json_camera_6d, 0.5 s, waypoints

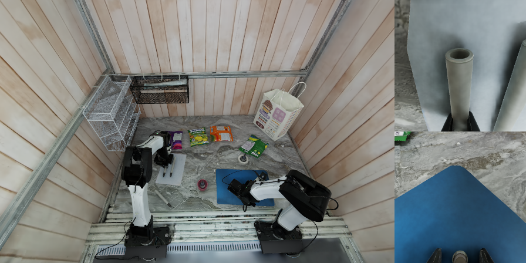R 333 304 897, 55 -4 83, 73 50 -46, 38. L -192 214 986, 1 72 69, 99 9 -10, 13. Camera 905, -2 -64 -76
{"right": {"position": [0.333, 0.304, 0.897], "rotation": [0.401, -0.863, -0.307, 0.730, 0.504, -0.462], "gripper": 0.038}, "left": {"position": [-0.192, 0.214, 0.986], "rotation": [0.134, -0.684, 0.717, 0.991, 0.086, -0.104], "gripper": 0.013}}

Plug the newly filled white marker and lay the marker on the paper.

{"right": {"position": [0.333, 0.304, 0.897], "rotation": [0.405, -0.861, -0.309, 0.727, 0.508, -0.462], "gripper": 0.022}, "left": {"position": [-0.192, 0.214, 0.987], "rotation": [0.133, -0.683, 0.718, 0.991, 0.082, -0.105], "gripper": 0.000}}
